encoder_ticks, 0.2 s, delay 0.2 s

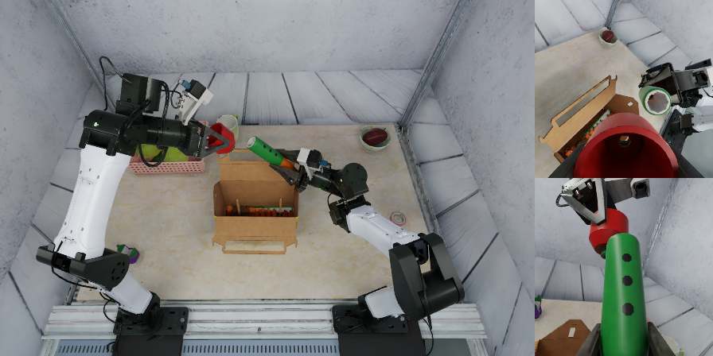R joints 20 82 43 61 -50 -1, 315 -51 347, 31 92 23, 88 -37 30, 35. L joints -18 95 124 -75 41 4, 318 84 423, 30 -79 -54, -72 -56 41, 62. Camera -140 -36 950, 55 1 -83, 0 -100 -2
2281,2984,2534,2742,1484,2034,35,1844,3129,3464,1200,2514,2095,62

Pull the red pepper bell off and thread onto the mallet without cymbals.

2198,2752,2421,2575,1511,2086,0,1722,3122,3359,1214,2347,2107,21
